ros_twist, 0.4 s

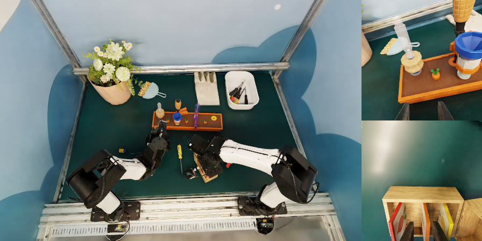R 160 -92 49, 0 0 -100, 92 40 0, 23. L 336 119 101, 94 -11 -33, -19 -96 -21, 30. Camera -88 44 935, 49 -2 -87, -3 -100 1

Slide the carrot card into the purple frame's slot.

right_twist: {linear: {x: 0.000, y: 0.001, z: 0.008}, angular: {x: 0.01, y: 0.00, z: 0.01}}
right_gripper: {position: 0.000}
left_twist: {linear: {x: 0.000, y: 0.000, z: 0.000}, angular: {x: 0.00, y: 0.00, z: 0.00}}
left_gripper: {position: 0.032}
